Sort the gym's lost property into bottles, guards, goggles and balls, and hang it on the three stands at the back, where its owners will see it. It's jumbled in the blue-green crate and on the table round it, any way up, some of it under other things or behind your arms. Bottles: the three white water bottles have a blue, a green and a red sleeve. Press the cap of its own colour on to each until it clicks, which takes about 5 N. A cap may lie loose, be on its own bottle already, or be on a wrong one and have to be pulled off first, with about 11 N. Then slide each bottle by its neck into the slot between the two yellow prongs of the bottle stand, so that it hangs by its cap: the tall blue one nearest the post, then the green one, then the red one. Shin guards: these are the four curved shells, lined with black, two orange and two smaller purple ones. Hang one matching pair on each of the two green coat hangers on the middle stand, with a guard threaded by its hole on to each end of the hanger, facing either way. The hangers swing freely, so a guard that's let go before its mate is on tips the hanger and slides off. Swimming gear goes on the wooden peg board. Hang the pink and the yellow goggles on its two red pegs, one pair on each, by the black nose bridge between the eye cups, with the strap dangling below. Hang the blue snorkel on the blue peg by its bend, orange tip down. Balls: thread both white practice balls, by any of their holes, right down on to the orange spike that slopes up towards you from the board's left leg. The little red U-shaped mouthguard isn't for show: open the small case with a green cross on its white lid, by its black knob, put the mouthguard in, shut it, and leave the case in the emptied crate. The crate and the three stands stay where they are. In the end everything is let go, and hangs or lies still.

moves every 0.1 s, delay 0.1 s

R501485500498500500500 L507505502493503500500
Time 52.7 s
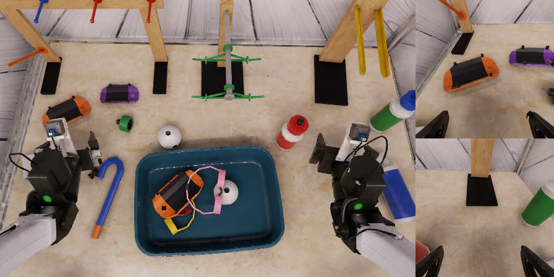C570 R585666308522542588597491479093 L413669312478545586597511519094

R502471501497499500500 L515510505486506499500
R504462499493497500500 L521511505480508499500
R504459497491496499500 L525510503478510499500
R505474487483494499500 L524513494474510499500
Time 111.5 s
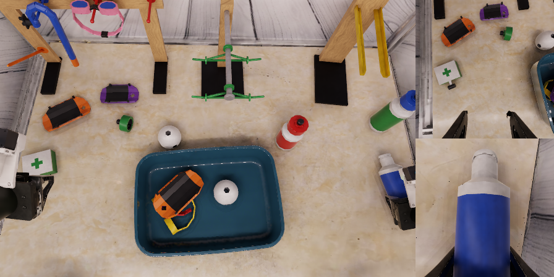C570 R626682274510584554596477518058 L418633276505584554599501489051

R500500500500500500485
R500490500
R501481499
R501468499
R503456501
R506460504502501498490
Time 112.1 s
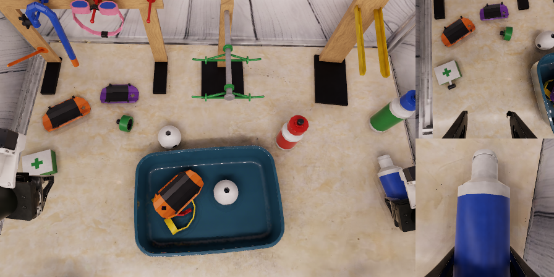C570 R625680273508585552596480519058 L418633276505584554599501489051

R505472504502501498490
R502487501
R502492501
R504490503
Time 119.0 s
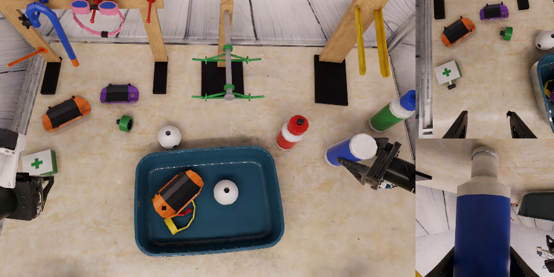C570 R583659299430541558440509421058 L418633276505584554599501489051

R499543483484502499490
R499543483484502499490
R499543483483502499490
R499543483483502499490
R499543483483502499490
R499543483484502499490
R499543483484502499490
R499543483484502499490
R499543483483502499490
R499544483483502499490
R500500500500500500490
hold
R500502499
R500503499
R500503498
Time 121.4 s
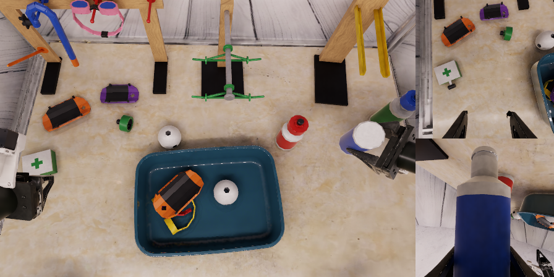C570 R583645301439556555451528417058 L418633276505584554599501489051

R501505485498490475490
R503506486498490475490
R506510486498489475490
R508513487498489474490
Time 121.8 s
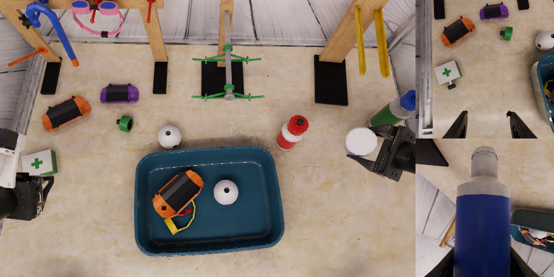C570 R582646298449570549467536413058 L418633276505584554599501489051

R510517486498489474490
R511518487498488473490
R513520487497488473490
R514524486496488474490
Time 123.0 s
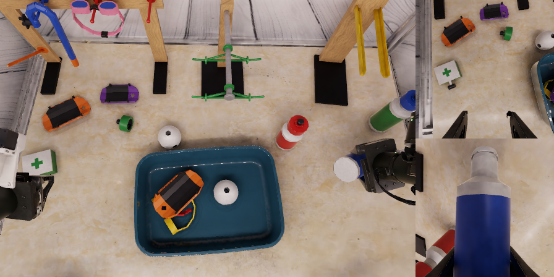C570 R590661290494595531525531409058 L418633276505584554599501489051

R523512498498488472490
R524510499498488472490
R524510500497488471490
R524511501497488471490
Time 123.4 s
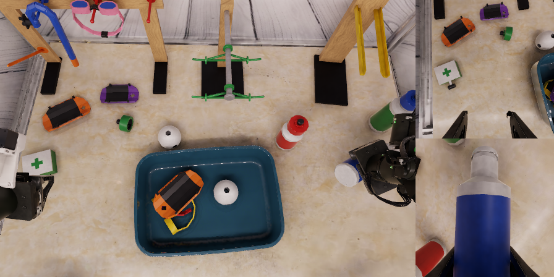C570 R594665290512595529543521412058 L418633276505584554599501489051

R523518501497489471490
R523526501497490472490
R520530500497493478490
R517529501498497484490
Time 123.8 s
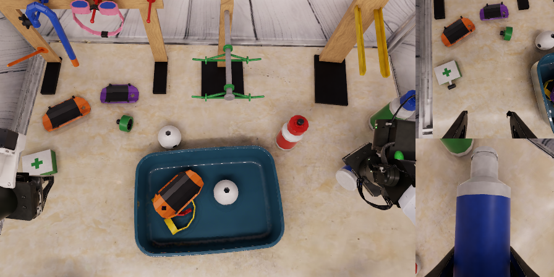C570 R597669289529591529557508418058 L418633276505584554599501489051

R514525502499499489490
R511520501500500491490
R510517500499500493490
R509517499499501494490
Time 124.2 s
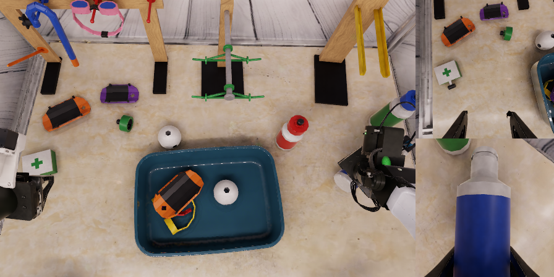C570 R599675290534589530560504420058 L418633276505584554599501489051

R509518498498501494490
R509516496497501494490
R508515495497501494490
R508515495497501495490
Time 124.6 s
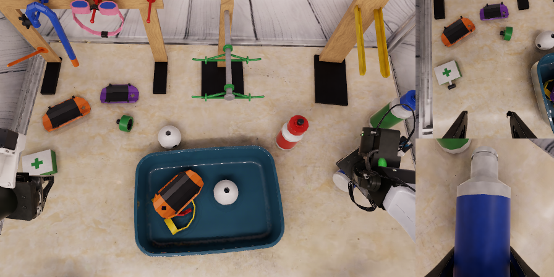C570 R599678291535589531560504420058 L418633276505584554599501489051

R508516494497501495490
R507517494497501495490
R507514494497501495490
R508512494497502495490
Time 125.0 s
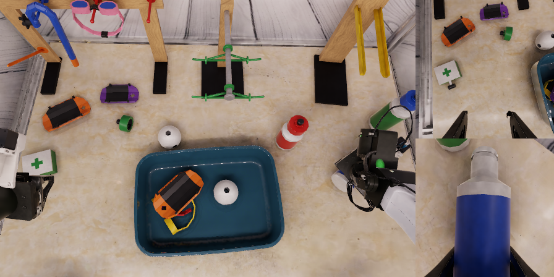C570 R599680291535588531560504420058 L418633276505584554599501489051

R508510494497502495490
R507510494497501495490
R507510493497501495490
R507510493496501495490
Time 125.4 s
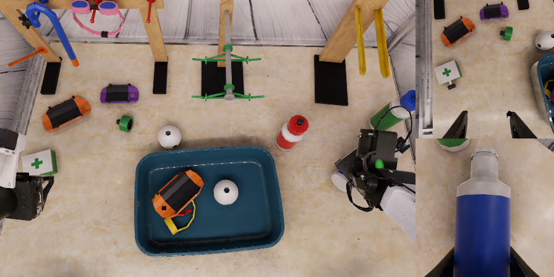C570 R600680291535588531560504420058 L418633276505584554599501489051

R506509493496501496490
R505504497498501497490
R503501498
hold
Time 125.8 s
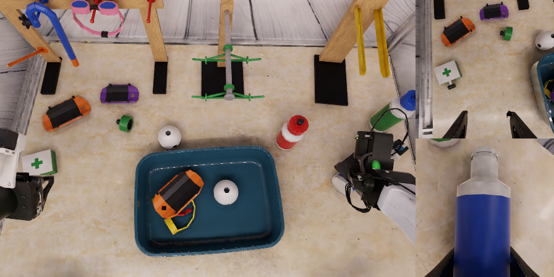C570 R601682290539588528559500420058 L418633276505584554599501489051

hold
hold
hold
R500500500500500500525
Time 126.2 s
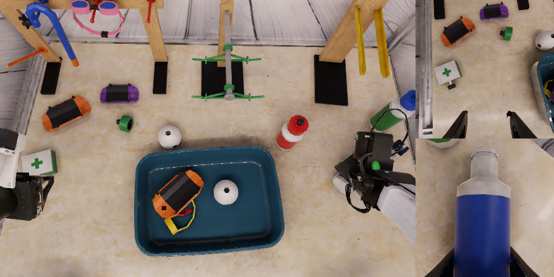C570 R601682289539587528559499419058 L418633276505584554599501489051

R500500500500500500525
R499500500500500501519
R498501498
R498501498
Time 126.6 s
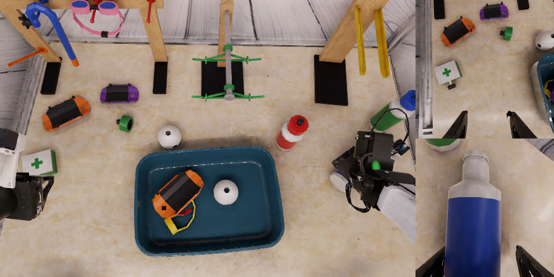C570 R602682290540587529559499419081 L418633276505584554599501489051

R498501498
R499500498496500505500
R500498499494500508500
R500494500491500511500
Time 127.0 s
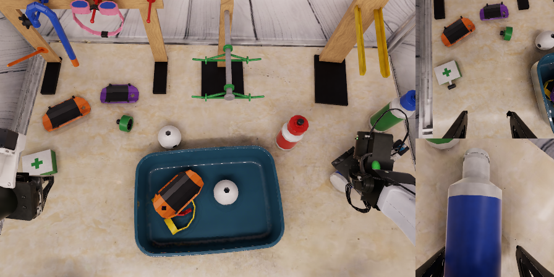C570 R601682289539588528559499419081 L418633276505584554599501489051

R501492502490500514500
R499495499488499515500
R497498496486499517500
R496502493485499517500
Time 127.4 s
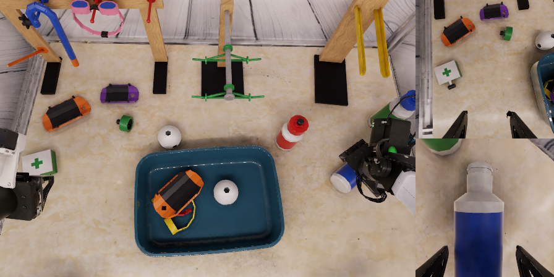C570 R603679292530593522558501419081 L418633276505584554599501489051

R495503493485499518500
R495504492485499518500
R494503493485498518500
R494503493485498518500
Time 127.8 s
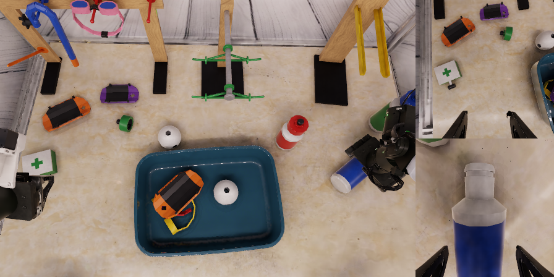C570 R604679293516598511558500419081 L418633276505584554599501489051

R494502493486499519500
R494502491486499519500
R494501490485499519500
R493503490485499518500
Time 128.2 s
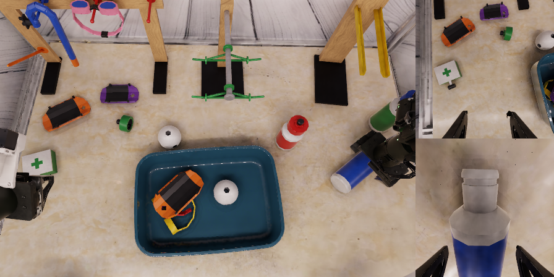C570 R605680293501600501558500419081 L418633276505584554599501489051

R492505491486499518500
R491505489488499515500
R492506489489500514500
R492505490490500512500
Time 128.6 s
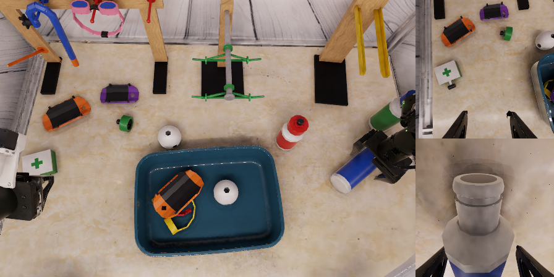C570 R606682293489599491559499419081 L418633276505584554599501489051

R494505492491500511500
R494503492493500509500
R494500492494501507500
R494498493496501506500
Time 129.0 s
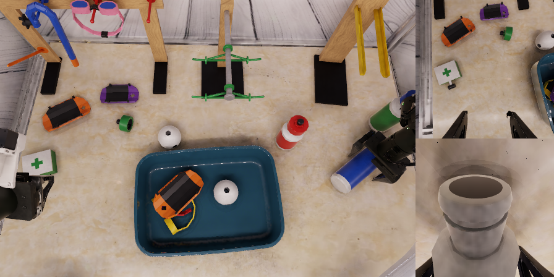C570 R605684293483598486560499420081 L418633276505584554599501489051

R495498494496501505500
R496499494496501505500
R496499494496501505500
R497500495497501504500
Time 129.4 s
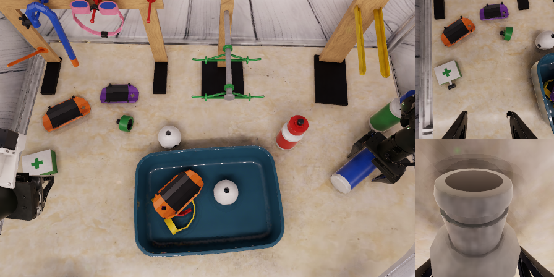C570 R605683292481597485559499420081 L418633276505584554599501489051

R497500496498500503500
R498500497
hold
hold
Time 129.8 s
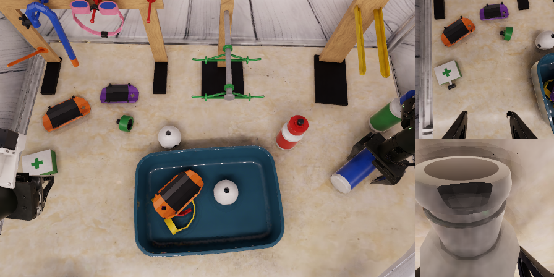C570 R604683291478596483559500419081 L418633276505584554599501489051

hold
hold
R501500501500500499460
R500500501500500499460
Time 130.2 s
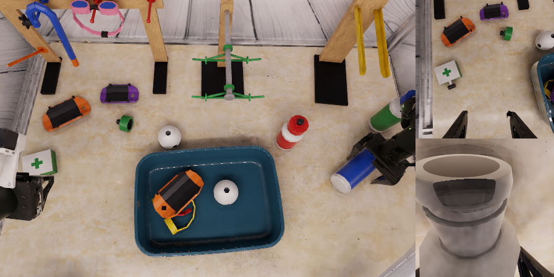C570 R604683291477596483559500419073 L418633276505584554599501489051

R501500501500500499478
R501500500500500499487
R501500501500500499487
R500501501500500499486
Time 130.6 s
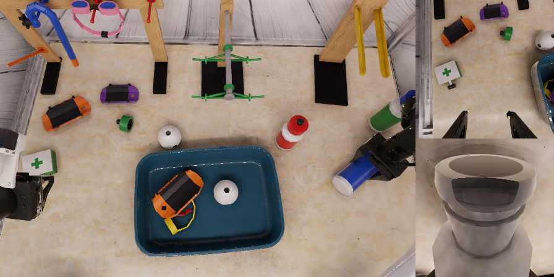C570 R604683291477596483559500419056 L418633276505584554599501489051

R500491501
R499482501
R500469500
R499459498
R498466496
R497475494
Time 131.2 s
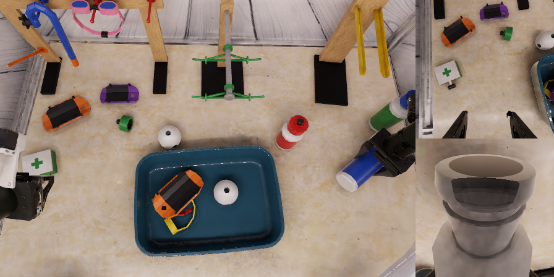C570 R605677293478596484559500419056 L418633276505584554599501489051

R496483492
R497485494
R498486496
R499486498
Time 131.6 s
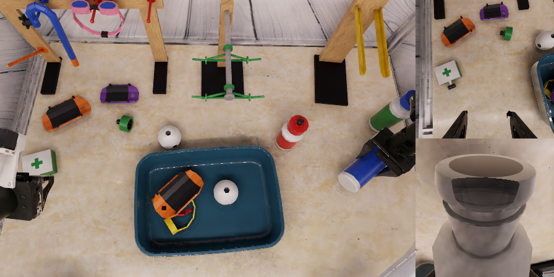C570 R604675292477595481559499419056 L418633276505584554599501489051

R499488499
R499493500
hold
R500502501
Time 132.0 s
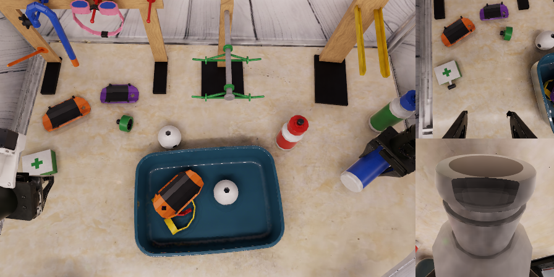C570 R604672291477596483559500419056 L418633276505584554599501489051

R500503501
R500503501
R500503501
R500502501
R500502501
R500502501
R500502501
R500502501
R498486498505498501490
R496469494510496502490
R493465490518493503490
R490466487523491503490
R488478488526489503490
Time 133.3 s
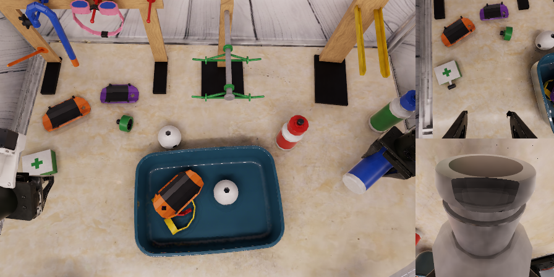C570 R602665289478597490562506422056 L418633276505584554599501489051

R489489494527488502490
R490498500529487501490
R491499505530487500490
R493498509532486499490
